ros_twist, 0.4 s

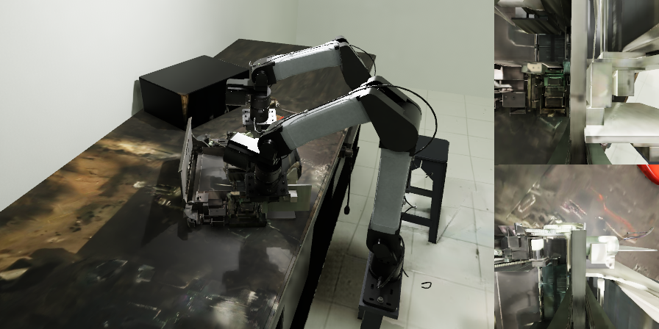R 440 -144 91, 14 -30 -94, -92 -40 -1, 13. L 315 153 81, 17 -40 -90, -91 -41 1, 12. Camera 57 946 736, 30 -78 -55, -93 -36 0

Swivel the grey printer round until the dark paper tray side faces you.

right_twist: {linear: {x: 0.016, y: 0.020, z: -0.005}, angular: {x: -0.02, y: 0.02, z: 0.22}}
right_gripper: {position: 0.000}
left_twist: {linear: {x: -0.043, y: -0.019, z: -0.002}, angular: {x: -0.01, y: 0.01, z: 0.22}}
left_gripper: {position: 0.000}
